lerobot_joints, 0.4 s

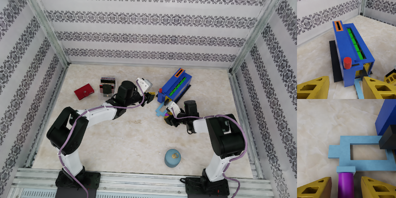R joints 15 104 38 20 -31 -27, 357 -122 28, 45 64 -62, 82 -57 1, 31. L joints -33 105 62 22 15 5, 420 -19 173, 62 -70 -35, -75 -66 0, 36. Camera -121 -27 954, 53 2 -85, 5 -100 1
{"right_j1.pos": 14.9, "right_j2.pos": 104.4, "right_j3.pos": 38.4, "right_j4.pos": 20.4, "right_j5.pos": -30.9, "right_j6.pos": -27.3, "right_grip.pos": 33, "left_j1.pos": -33.4, "left_j2.pos": 104.7, "left_j3.pos": 62.2, "left_j4.pos": 22.1, "left_j5.pos": 15.3, "left_j6.pos": 5.4, "left_grip.pos": 38}

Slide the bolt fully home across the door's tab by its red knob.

{"right_j1.pos": 14.8, "right_j2.pos": 104.8, "right_j3.pos": 38.2, "right_j4.pos": 21.0, "right_j5.pos": -31.2, "right_j6.pos": -27.1, "right_grip.pos": 12, "left_j1.pos": -33.4, "left_j2.pos": 104.7, "left_j3.pos": 62.2, "left_j4.pos": 22.1, "left_j5.pos": 15.3, "left_j6.pos": 5.4, "left_grip.pos": 39}
